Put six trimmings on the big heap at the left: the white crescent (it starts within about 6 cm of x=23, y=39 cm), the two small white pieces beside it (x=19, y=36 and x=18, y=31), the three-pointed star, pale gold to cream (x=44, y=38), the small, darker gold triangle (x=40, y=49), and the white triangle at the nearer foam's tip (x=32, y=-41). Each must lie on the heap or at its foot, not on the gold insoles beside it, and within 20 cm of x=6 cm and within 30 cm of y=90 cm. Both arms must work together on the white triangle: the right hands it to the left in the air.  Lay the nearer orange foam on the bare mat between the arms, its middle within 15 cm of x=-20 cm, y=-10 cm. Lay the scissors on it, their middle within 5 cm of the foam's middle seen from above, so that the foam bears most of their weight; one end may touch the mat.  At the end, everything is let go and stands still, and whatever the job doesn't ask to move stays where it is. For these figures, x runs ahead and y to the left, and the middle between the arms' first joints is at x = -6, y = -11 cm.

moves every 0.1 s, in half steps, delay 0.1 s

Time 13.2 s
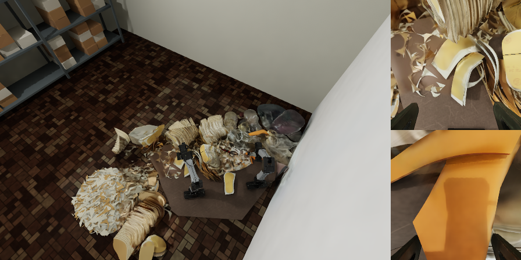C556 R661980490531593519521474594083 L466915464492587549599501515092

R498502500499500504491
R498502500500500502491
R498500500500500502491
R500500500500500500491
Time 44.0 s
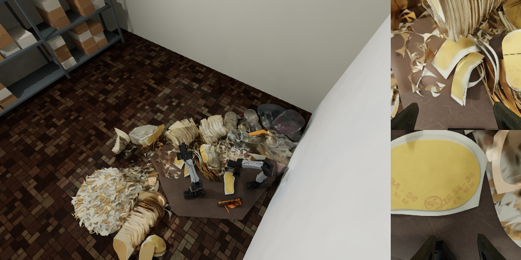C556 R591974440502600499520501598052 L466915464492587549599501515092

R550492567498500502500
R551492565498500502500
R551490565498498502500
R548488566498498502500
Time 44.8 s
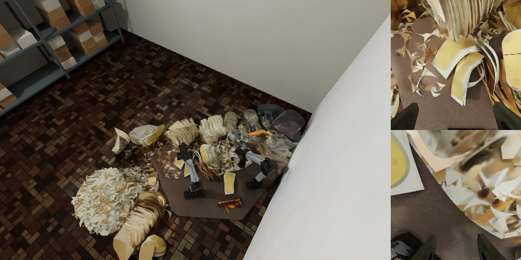C556 R609973464501600496533504594052 L466915464492587549599501515092

R538490579500500502500
R538492579502500502500
R535496580502502502500
R535500582502502502500
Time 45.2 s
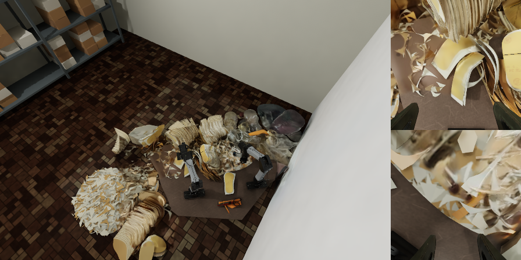C556 R615973475500600495537505593052 L466915464492587549599501515092

R533504584500504502500
R530508585500504502500
R526510587502504502500
R524512584501506504500
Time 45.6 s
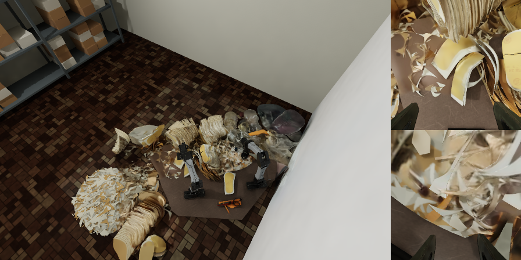C556 R621976489500600493543507590052 L466915464492587549599501515092

R523512580501506504500
R521510571503506505500
R515508560
R508502540
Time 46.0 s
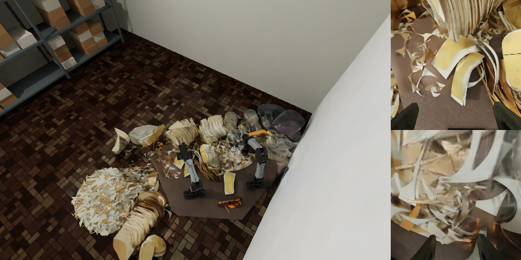C556 R624980500499600492547507588052 L466915464492587549599501515092

R507500538503500505500
R507498536501502504500
R509500536
R510500531
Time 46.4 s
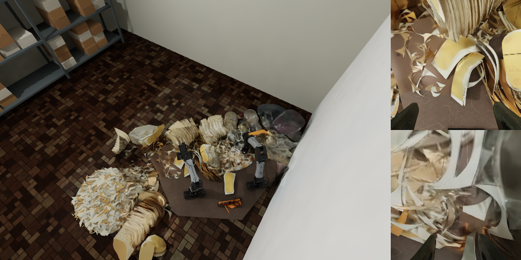C556 R625981506498600493548507587052 L466915464492587549599501515092

R509500526502502502500
R509498526
R510498524
R510498524
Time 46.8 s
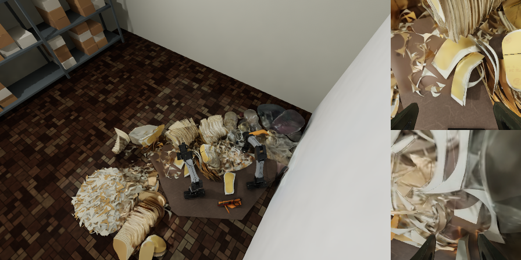C556 R626982509498600494549507587052 L466915464492587549599501515092

R509498518
R506496511
R507494507
R507494507
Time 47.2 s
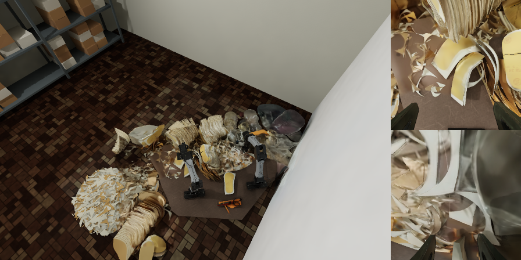C556 R626983510498600494550506587052 L466915464492587549599501515092

R507494507
R507494507
R505496507
R501498504
hold
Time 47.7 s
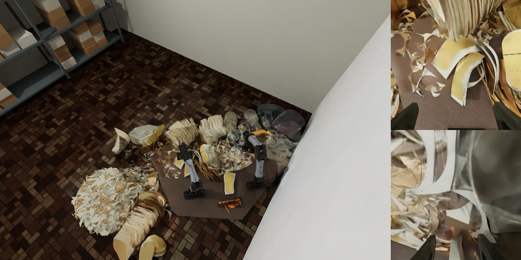C556 R627982511497600494549506587052 L466915464492587549599501515092

hold
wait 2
R502510498500500502500
R502522498499500504500
R503532494499498506500
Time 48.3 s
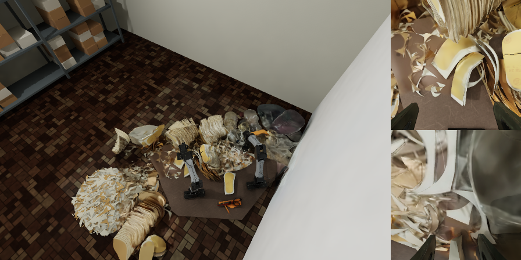C556 R627982512496600494549507587052 L466915464492587549599501515092

R504540491499496506500
R503534482495496505500
R501532482497498504500
R499532485
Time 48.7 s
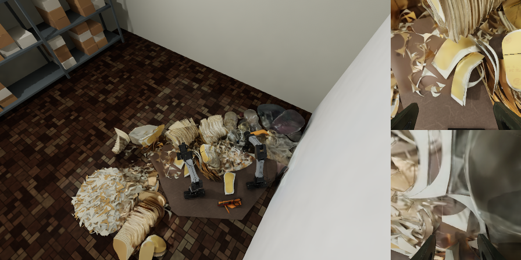C556 R628985513494600495548507587052 L466915464492587549599501515092

R499528484
R501520486
R501520486
R501518486
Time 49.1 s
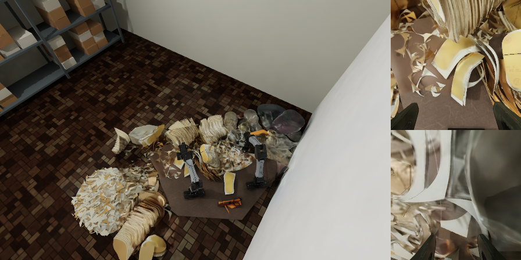C556 R628988513493600496548507588052 L466915464492587549599501515092

R501518486
R501518486
R501518486
R501516486
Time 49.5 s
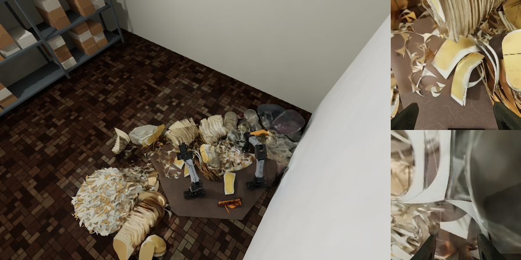C556 R628988513492600496548507588052 L466915464492587549599501515092

R501516484
R501522486
R501528486494500499500
R500524488494500499500
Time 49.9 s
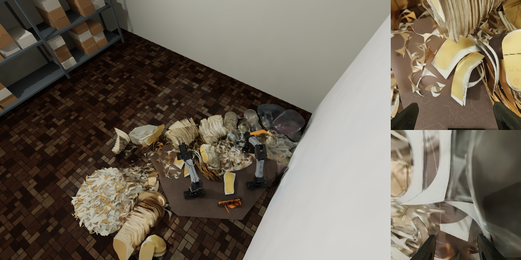C556 R628990512493600496548507588052 L466915464492587549599501515092

R500518490
R500510492
R500508492
R500508492
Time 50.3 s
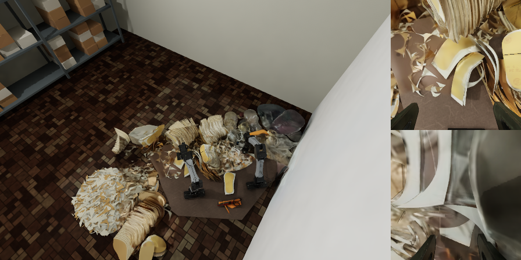C556 R628991512493600495548508588052 L466915464492587549599501515092

R500508492
R500506492
R502506492
R500506492
R500506492498500500494
R500506492498500500494
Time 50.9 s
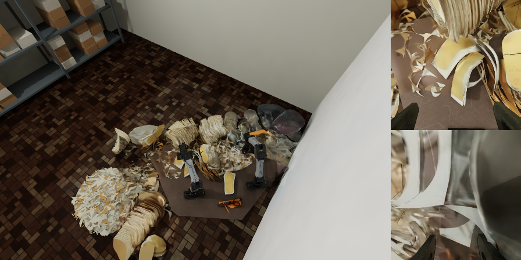C556 R628992511492600494548509587051 L466915464492587549599501515092

R501506494
R503506496
R503506496
R503506496
R503506496
R503506496
R503506496
R503506496
R503506496
R503506496
R503506496
R503506496498500498491
R503506496498500498491
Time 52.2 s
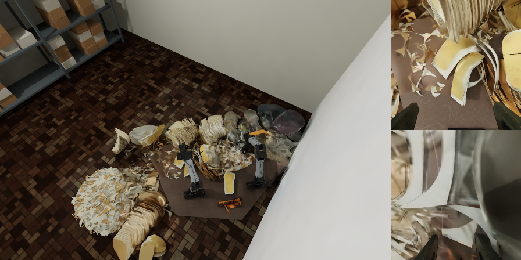C556 R627992511492599494548509587044 L466915464492587549599501515092

R504506499499500496495
R504506499
R504506499
R506506501
R506496501503500496500
R506486501505500497500
R504472501505500497500
R504460501505500497500
R506444503507500497500
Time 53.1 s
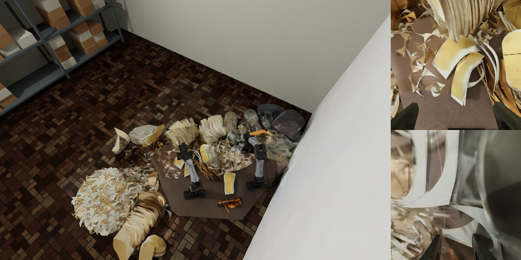C556 R627991510491599493548510587038 L466915464492587549599501515092

R505430507507500495500
R502434519513500496500
R502442529517500497500
R503452525517500497500
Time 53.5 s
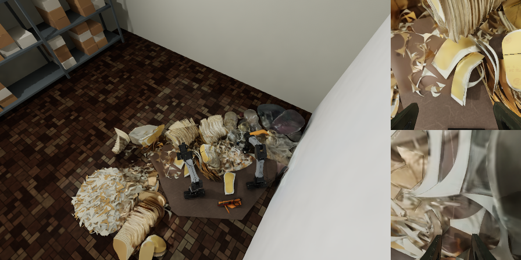C556 R627988508492599490548513587038 L466915464492587549599501515092

R502458523515500497500
R502458523515500497500
R502458521513500496500
R502464519513500498500
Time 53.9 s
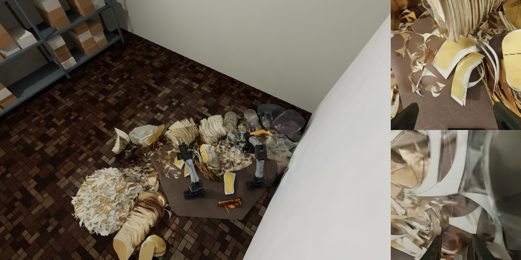C556 R627986509492599492548511587038 L466915464492587549599501515092

R504478513509500498500
R503494505
hold
hold
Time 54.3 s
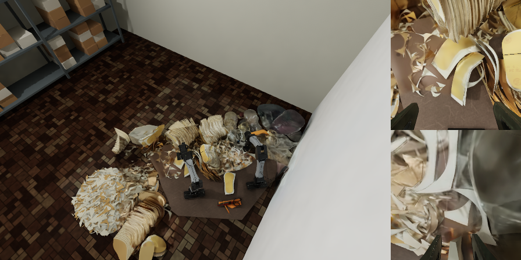C556 R628982511493600496548507588038 L466915464492587549599501515092

hold
hold
R498512498496498501516
R497522495494496501516
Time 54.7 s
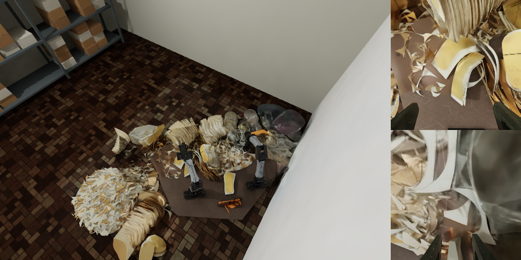C556 R628982511493600497548506588038 L466915464492587549599501515092

R497530493494496501509
R498540489489494502500
R498548487491494502500
R498554487493496503500
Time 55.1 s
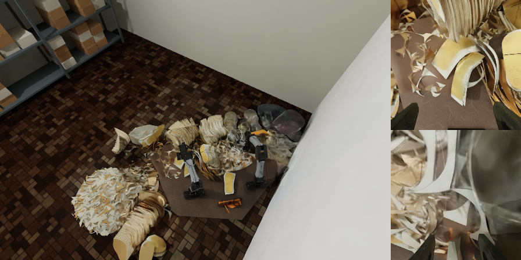C556 R628982511493600497547506588054 L466915464492587549599501515092

R497548483493496503500
R499546473487496502500
R499542475487498502500
R498540477487498502500
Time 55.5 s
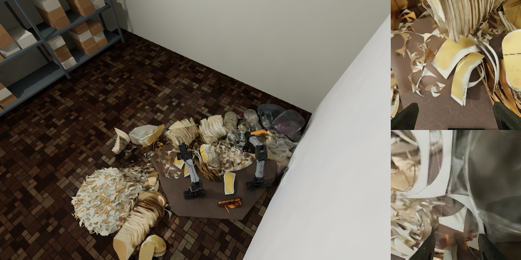C556 R628985513493600499546504589054 L466915464492587549599501515092

R497540475487498502500
R497540475485498501500
R499540475485498501500
R499540475485498501500
R498538477487498502500
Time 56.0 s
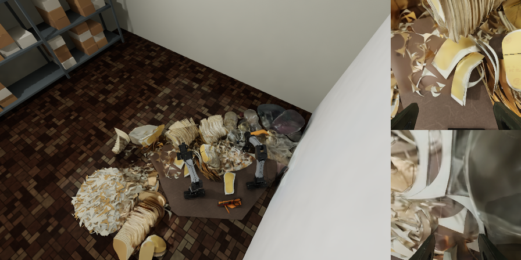C556 R628985513493600499546504589054 L466915464492587549599501515092

R498536479487498502500
R496530487492498500500
R495522495
R496514497
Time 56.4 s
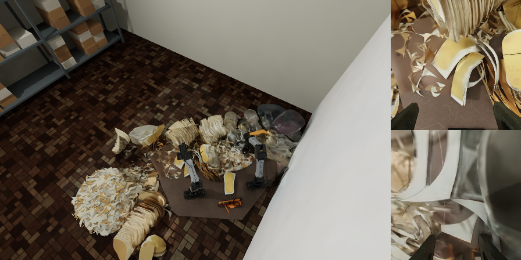C556 R628991510493600493546509588054 L466915464492587549599501515092

R498508498
R498506498
R498506498
R498506498
R498506498
R498506498
R498506498
R498506498
R498506498
R498506498
R499506496
R499508496
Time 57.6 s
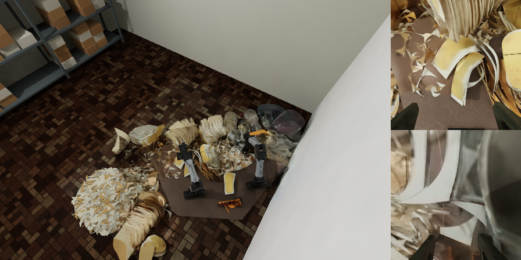C556 R628992510493600493545509589054 L466915464492587548599501515092

R499510496
R499510496498500502493
R499510496498502502493
R498510498
R500510500
R500510500
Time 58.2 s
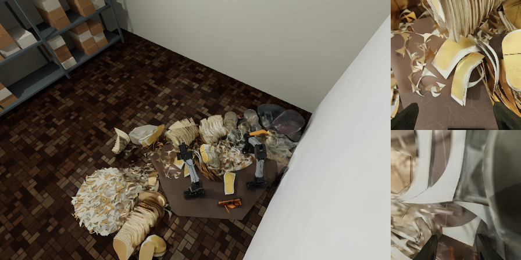C556 R628992510492599492545510589048 L466915464492587548599501515092

R500510500
R502510500
R502510500
R500510500
R500510500
R500510500
R500510500
R500510500
R500510500500500500489
R500510500500500500489
R501510504500502498494
R503510505
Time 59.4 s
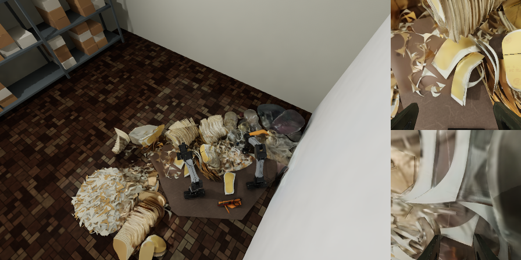C556 R627992509492599491545512589042 L466915464492587548599501515092

R503510505
R503510505
R503498505504502499506
R503486507506502499500
R503472505506500499500
R503458507506500499500
R503444507506500499500
R502428511509502498500
R500430520513502498500
R500436531518502500500
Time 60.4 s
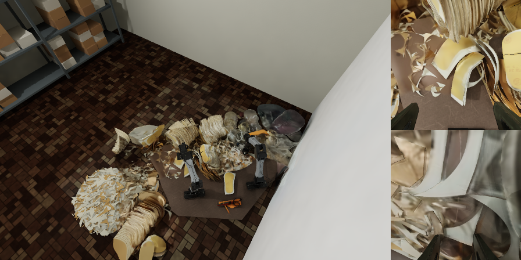C556 R628991507492599487545515588040 L466915464492587548599501515092

R501442529518500500500
R501446525516500499500
R501446525516502499500
R500500500500500500500
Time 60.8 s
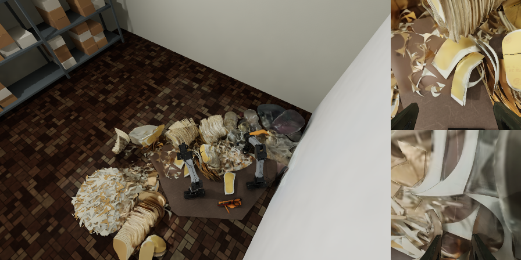C556 R627989507492599488545514588038 L466915464492587548599501515092

R500500500
R501510494
R501510494
R500510490495496503515
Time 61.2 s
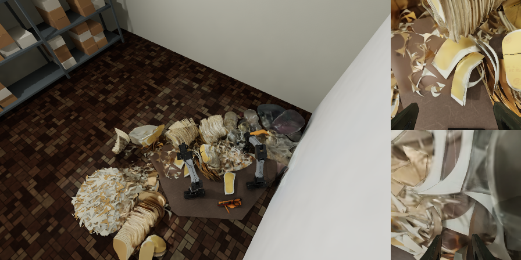C556 R627987508492599490545513589038 L466915464492587548599501515092

R499510485497492506515
R497518485499492506508
R499524484499494506500
R498518487
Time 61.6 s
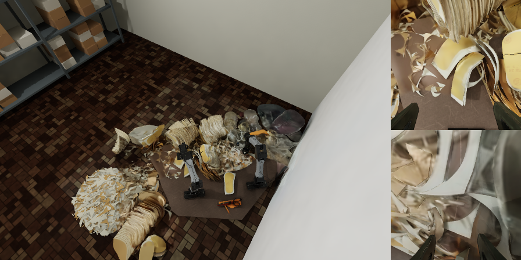C556 R627989507491599489542514590052 L466915464492587548599501515092

R500512488
R502510490
R502508490
R502508490
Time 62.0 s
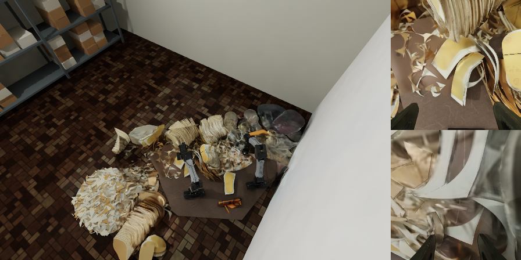C556 R627990507490599490541514590052 L466915464492587548599501515092

R502508490
R502506490
R502506492
R502506492
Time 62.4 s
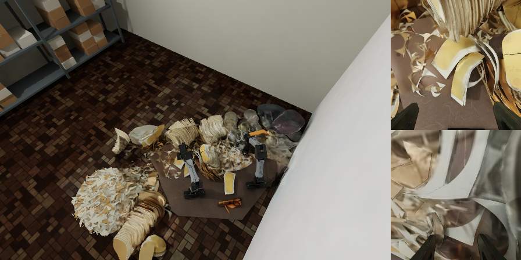C556 R627991507490599490541514590052 L466915464492587548599501515092

R501512494496500501500
R501516496
R503520496
R501520496
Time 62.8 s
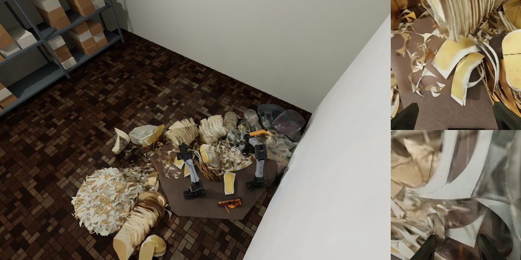C556 R627991507489599489541514590052 L466915464492587548599501515092

R502518492494500499500
R502518492494500499500
R502518492494500499500
R502518492494500499500
R502518492494500499500
R502518492494500499500
R502518492494500499500
R502518492494500499500
R502520492494500499495
R502522492494500499495
R502522492492500498494
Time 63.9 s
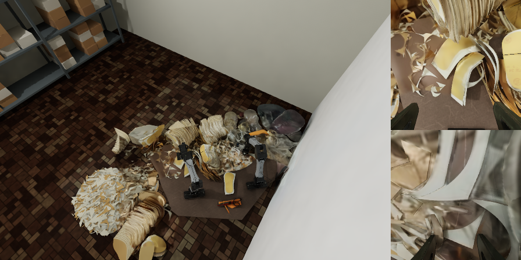C556 R627992507489599490541514590049 L466915464492587548599501515092

R502522490492500498500
R502520490492500498500
R502520490492500498500
R502520490492500498500
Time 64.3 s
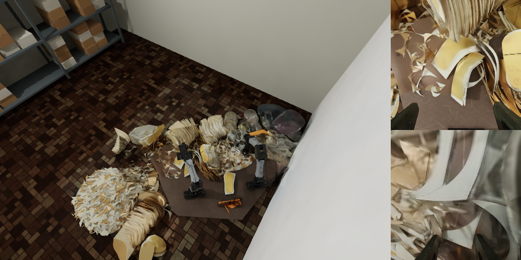C556 R627992507489599490541513590045 L466915464492587548599501515092

R502520490492500498500
R502520490492500498500
R502520492494500499500
R502520492494500499492
R502520490492500498492
R500520488492500498495
R500520490492500498495
R500520490492500498495
R500520490492500498505
R500520492492500498500
R500520492492500498500
R500520492494500499500
R502520492494500499500
R500520490492500498500
R500520488492500498500
R500520490492500498500
R500516490492500498500
R502510490492500498500
R502508492494500499500
R500504492
R500500492
R499496494498500500500
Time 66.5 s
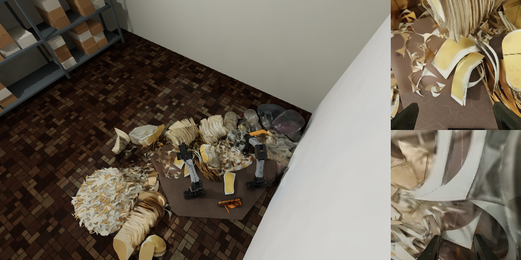C556 R627992507489599490541514590042 L466915464492587548599501515092

R501492496
R499486496500500500500
R501476496
R501466496
R500448500
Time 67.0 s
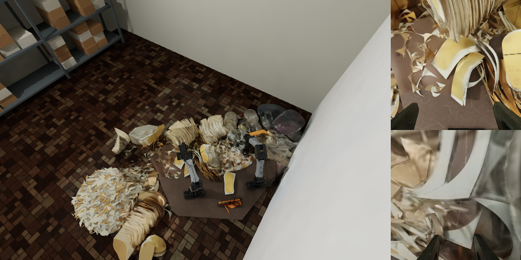C556 R627992506489599488541515590042 L466915464492587548599501515092

R498432512508500500500
R496436522512500500500
R495444527516500501500
R497454526516500501500
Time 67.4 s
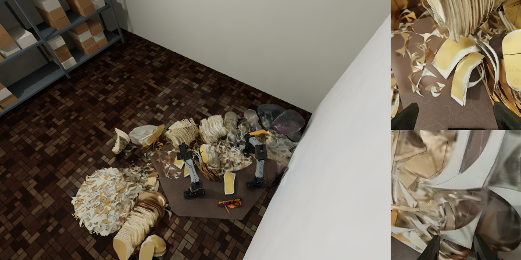C556 R627989503489598484541519589042 L466915464492587548599501515092

R496460522514500501500
R496460522514500501500
R497466518512500500500
R498478512508500500500
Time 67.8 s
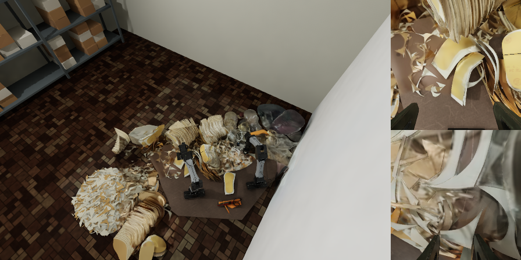C556 R627986505489599487541516590042 L466915464492587548599501515092

R500494502
hold
hold
hold
R493476493502512502500 L500500500500500500460
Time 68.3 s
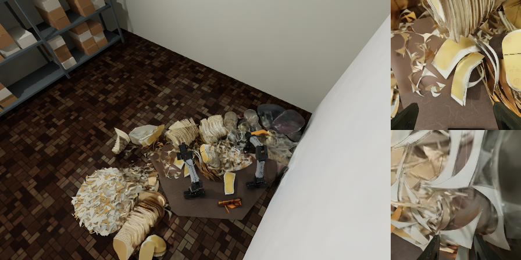C556 R627983507488599491541513590042 L466915464492587548599501515092

R482450486504524503500 L500500500500500500460
R472428484507534507500 L500500500500500500460
R463422483508538510500 L500500500500500500473
R459426482504540513500 L500500500500500500484
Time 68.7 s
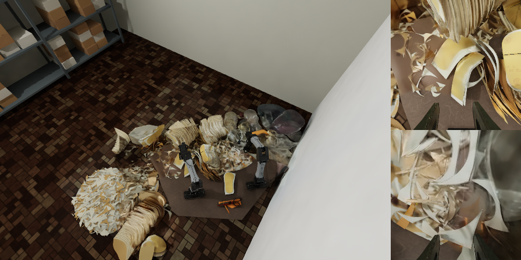C556 R626974505488599495550511586042 L466915464492587548599501515036

R457428481501540515500
R454428485501540516500
R454424487502540519500
R448424486502540519500
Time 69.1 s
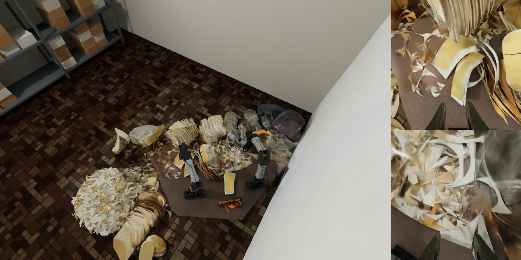C556 R622964502483599499563512577042 L466915464492587548599501515026

R446426485500540520500
R438430484498540522500
R434434485496540522500
R427440486493540523500
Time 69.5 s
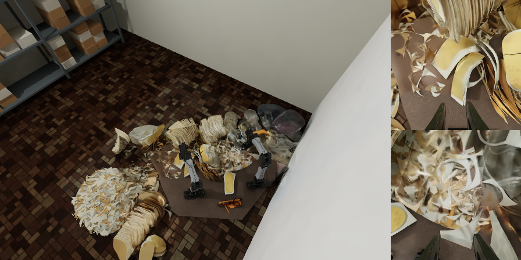C556 R615950498476597505576516562042 L466915464492587548599501515026

R423444485491540523500
R420450484489540524500
R418454484487540524500
R414462483485538524500
